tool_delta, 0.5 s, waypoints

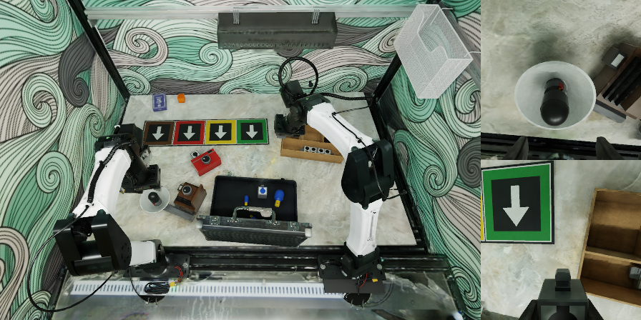R 142 758 577, -18 92 34, 98 18 2, 32. L -301 751 350, 0 100 0, 99 0 12, 53. Camera 888, -1 85 52, 100 2 0

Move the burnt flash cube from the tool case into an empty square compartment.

R534554541501503522484 L500500500500500500501
